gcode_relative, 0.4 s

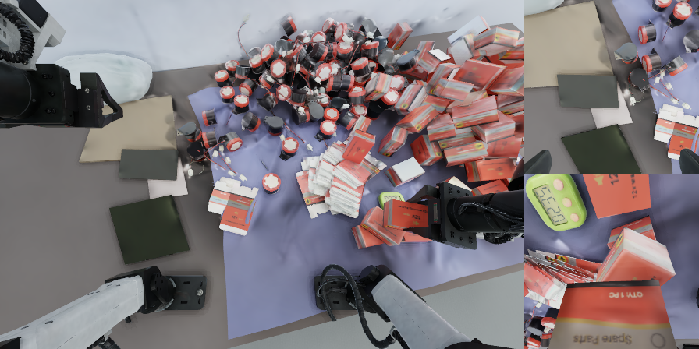R 150 -316 144, 16 24 -96, -96 24 -11, 52. L 278 274 317, 50 0 -87, 0 -100 0, 94. Camera 58 -3 561, 41 0 -91, 0 -100 0

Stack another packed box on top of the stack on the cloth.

T1 G91 G1 X0.4 Y2.0 Z-13.4 A2.4 B0.8 C-1.8 S47.5
